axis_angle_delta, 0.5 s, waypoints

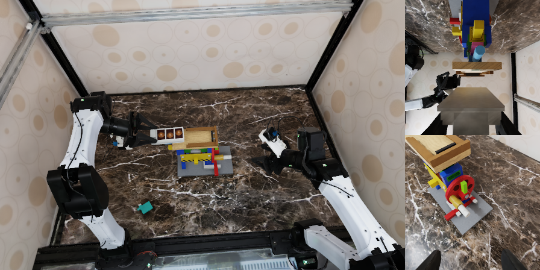R 264 -179 200, 53 62 -58, 74 -67 -4, 61. L 335 183 253, 3 -85 -52, 100 4 -1, 50. Camera -113 46 927, 54 -4 -84, -7 -100 0

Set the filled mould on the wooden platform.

right position: 0.8 0.1 0.0; rotation: 0.38 -0.91 0.14 4.9; gripper: 6.2
left position: 0.7 0.5 -2.0; rotation: 0.87 -0.49 0.10 0.6; gripper: 0.8
